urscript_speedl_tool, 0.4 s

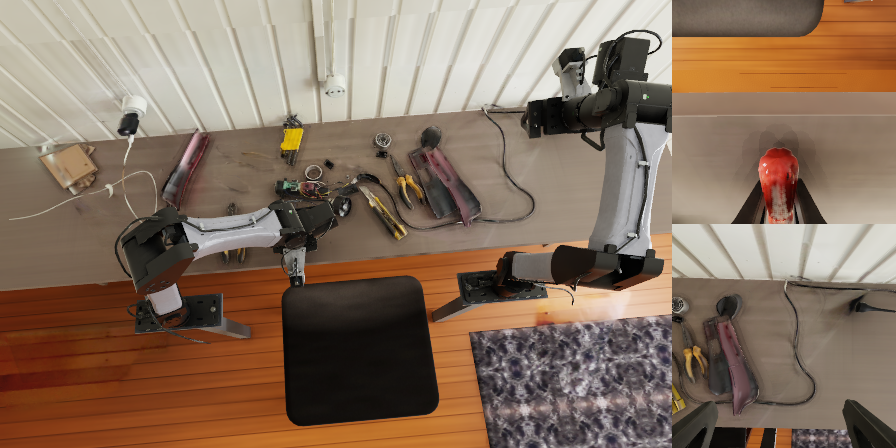R 417 709 463, -5 88 48, 99 0 11, 92. L -111 993 291, -3 98 18, -100 -1 -8, 19. Camera 1011, -1 95 32, 100 1 0

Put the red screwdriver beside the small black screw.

speedl(in_tool([0.000, 0.000, 0.000, 0.00, 0.00, 0.00]), a=5) # right
rq_move(0) # right
speedl(in_tool([0.001, 0.001, 0.000, 0.00, 0.00, 0.00]), a=5) # left
rq_move(255) # left
